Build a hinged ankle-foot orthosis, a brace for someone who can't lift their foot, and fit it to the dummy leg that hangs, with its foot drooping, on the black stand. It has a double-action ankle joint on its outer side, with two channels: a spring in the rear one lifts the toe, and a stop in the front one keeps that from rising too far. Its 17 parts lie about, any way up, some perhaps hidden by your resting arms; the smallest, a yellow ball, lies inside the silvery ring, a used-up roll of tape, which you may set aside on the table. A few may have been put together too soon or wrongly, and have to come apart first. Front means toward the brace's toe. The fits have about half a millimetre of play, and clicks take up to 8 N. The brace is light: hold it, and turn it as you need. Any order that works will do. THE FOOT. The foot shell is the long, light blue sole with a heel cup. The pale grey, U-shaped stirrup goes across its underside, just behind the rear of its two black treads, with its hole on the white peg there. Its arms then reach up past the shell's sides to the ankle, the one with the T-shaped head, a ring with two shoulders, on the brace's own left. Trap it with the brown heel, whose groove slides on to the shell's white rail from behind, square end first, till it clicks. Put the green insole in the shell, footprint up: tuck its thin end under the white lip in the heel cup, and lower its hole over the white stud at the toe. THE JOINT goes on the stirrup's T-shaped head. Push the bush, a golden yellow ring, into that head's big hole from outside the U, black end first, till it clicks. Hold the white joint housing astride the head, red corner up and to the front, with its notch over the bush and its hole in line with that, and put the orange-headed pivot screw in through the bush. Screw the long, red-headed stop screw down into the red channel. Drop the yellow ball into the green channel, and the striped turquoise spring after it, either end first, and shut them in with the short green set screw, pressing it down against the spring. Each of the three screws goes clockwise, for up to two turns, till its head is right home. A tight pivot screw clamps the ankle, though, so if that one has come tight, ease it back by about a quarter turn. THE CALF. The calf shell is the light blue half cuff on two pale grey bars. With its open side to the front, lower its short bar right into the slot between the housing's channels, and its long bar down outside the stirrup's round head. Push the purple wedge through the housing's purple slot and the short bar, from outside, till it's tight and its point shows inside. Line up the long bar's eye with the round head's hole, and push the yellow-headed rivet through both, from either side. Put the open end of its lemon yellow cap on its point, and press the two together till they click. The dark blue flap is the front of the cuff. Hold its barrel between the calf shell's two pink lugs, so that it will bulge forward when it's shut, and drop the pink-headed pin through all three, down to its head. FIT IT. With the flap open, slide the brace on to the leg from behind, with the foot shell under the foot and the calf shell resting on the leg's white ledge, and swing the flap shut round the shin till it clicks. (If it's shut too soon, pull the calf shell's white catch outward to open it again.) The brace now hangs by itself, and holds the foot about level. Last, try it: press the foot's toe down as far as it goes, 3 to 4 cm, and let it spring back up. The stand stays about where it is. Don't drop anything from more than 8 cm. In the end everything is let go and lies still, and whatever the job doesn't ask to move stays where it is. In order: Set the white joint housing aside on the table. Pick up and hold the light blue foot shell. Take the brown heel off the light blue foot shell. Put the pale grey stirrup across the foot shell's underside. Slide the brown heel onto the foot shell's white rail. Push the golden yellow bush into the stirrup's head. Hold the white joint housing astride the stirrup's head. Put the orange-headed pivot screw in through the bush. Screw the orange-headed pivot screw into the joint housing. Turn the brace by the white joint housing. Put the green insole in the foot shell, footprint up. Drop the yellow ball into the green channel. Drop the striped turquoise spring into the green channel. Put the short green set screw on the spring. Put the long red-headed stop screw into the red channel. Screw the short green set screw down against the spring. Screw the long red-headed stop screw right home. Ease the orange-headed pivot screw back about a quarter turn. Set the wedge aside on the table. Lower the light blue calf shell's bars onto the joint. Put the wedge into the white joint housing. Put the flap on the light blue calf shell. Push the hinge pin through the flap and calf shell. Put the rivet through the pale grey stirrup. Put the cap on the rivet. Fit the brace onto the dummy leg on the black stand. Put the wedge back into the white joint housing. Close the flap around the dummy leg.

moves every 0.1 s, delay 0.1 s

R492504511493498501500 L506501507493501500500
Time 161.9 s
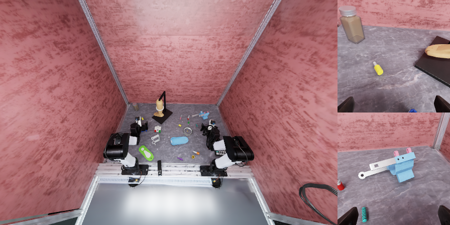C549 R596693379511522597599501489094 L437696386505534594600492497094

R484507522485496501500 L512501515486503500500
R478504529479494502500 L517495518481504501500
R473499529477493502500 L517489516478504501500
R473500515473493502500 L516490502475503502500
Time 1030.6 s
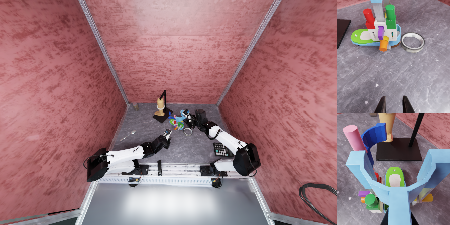C549 R532667375438551560564488576014 L504684339553551567580496440020

R488470507511495509490 L501498500
R491479505508497506490
R495486504506499504490
R497490504504500503490
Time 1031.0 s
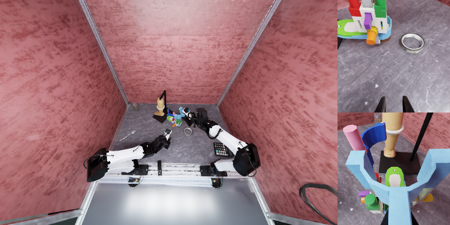C549 R529661376433543560561487578014 L505683339554551567580496440020

R499493503503501502490
R499495503
R500497502
R500497502
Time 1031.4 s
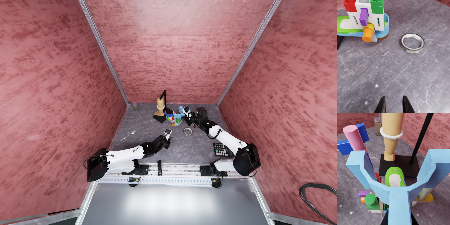C549 R529660376432542560561487578014 L505683339554551567580496440020

R500497502
R500497502
R500497502
R500497502
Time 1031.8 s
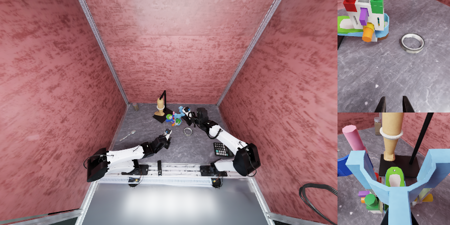C549 R529660376432542560561487578014 L505683339553551567580496440020

R500497502
R500497502
R500497502
R500497502
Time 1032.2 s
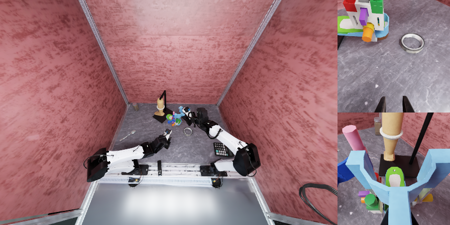C549 R529660377432542561562487578014 L505683339553551567580496440020

R500497502
R500497502
R500497501
R500497501
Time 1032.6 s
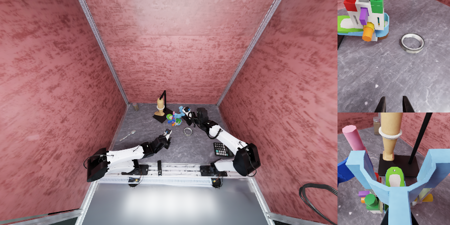C549 R529660377433542561562487577014 L505683339553551567580496440020

R499497501
R495502500499499500490
R490507499495499500490
R486508503494499500490
R481508506494499501490
R480505509495499501490
R480503511496499501490
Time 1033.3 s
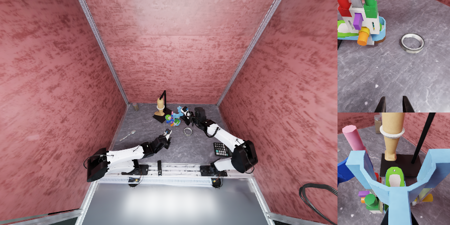C549 R525663379432544558561491578014 L505683339553551567580496440020

R480500513
R479498514
R479497513
R478497513499500501490
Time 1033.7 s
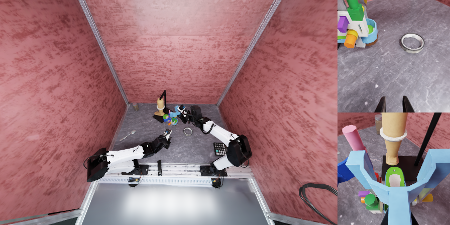C549 R519664383432545557561493579014 L505683339553551567580496440020

R479497513
R479497514498500501490
R480498514
R481498512498500501490
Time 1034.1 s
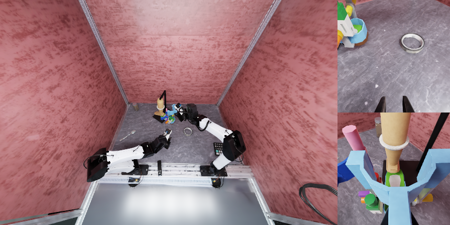C549 R512664388431546557561494579014 L505683339553551567580496440020

R482497510
R482495509498500502490
R487494505
R488494504
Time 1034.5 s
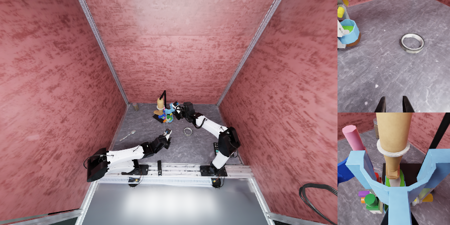C549 R508664392431546556562496579014 L505683339553551567580496440020

R489495504498500501490
R488495505
R490496503
R491497501
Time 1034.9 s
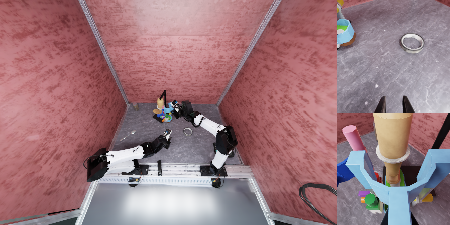C549 R505663394431546556562497578014 L505683339554551567580496440020

R491497501498499500490
R490497503
R489497503
R492497501
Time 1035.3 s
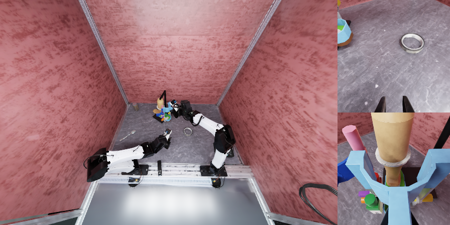C549 R504663396431546556562498578014 L505683339554551567580496440020

R494497498
R496497497
R496497497
R496497497
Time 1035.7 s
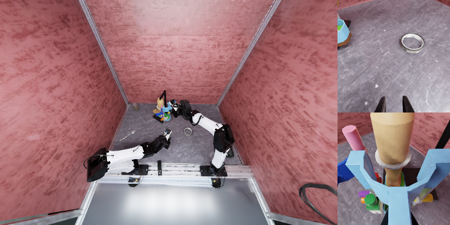C549 R503664396431547556562498578014 L505683339554551567580496440020

R496496497
R496497498
R497498498
R499500499
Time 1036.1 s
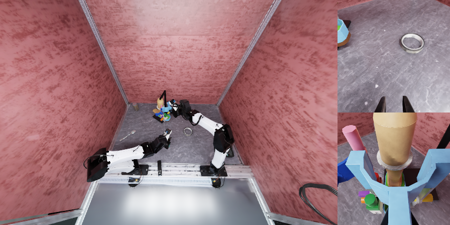C549 R502662396431546555562498579014 L505683339554551567580496440020

hold
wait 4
R496501503
R493501506
R490501509499499500490
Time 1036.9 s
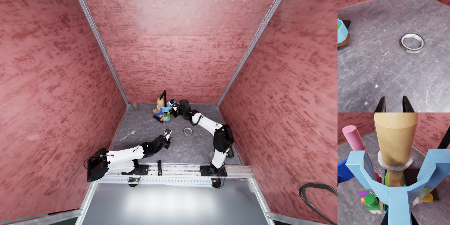C549 R502663396431547555562498579014 L505683339554551567580496440020

R488501509
R488499507
R488499506
R489499505
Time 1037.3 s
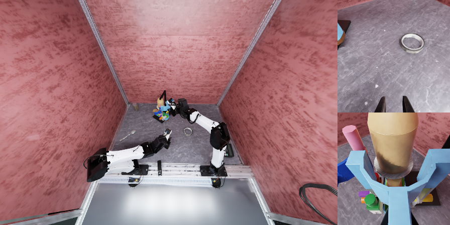C549 R498664400431547554561499579014 L505683339554551567580496440020

R489499505
R490499506
R490499506
R490500507
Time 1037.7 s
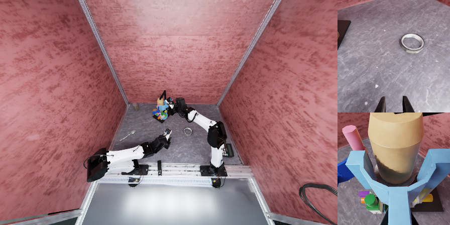C549 R494663402430547554560499580014 L505683339554551567580496440020

R491500506
R494501504
R496501504
R497501504
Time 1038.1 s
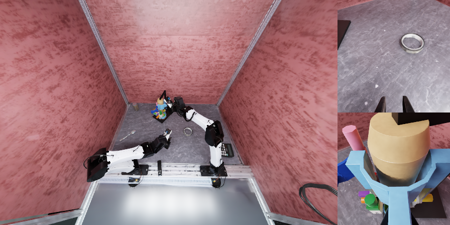C549 R491663404429547553560500580014 L505683339554551567580496440020

R496500505
R496500505
R496500505
R496499505
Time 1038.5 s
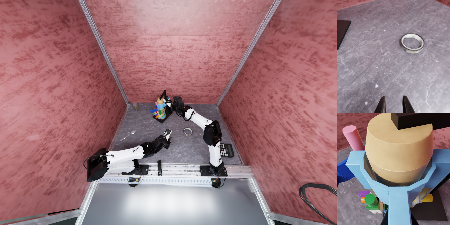C549 R489664405429547553560500580014 L505683339554551567580496440020

R498500504
R500500502
hold
hold
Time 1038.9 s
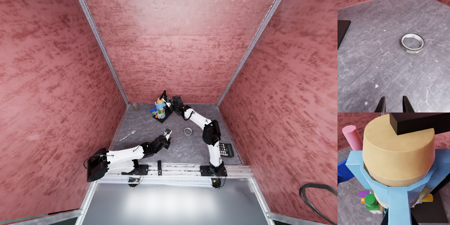C549 R489664406430547553560500580014 L505683339554551567580496440020

R500501501
R500503501
R500505501
R500507502
R499507501
R499506501
R500506501
R500506502
R500506502
R499507501
R500506502
R500506501
R500506501 L492493512500496500480
R500506501 L484486523500492499480
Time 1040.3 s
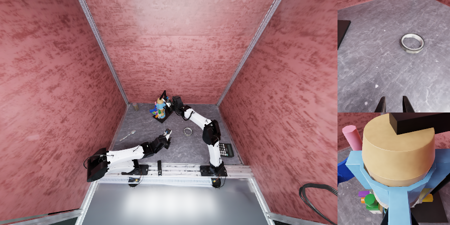C549 R489664406430547553560500580014 L505683339554551567580496440007

R500506501 L482485525500492500493
R500506501 L480485525501491501500
R500506501 L479487523501492503500
R500506501 L479488523501493504500
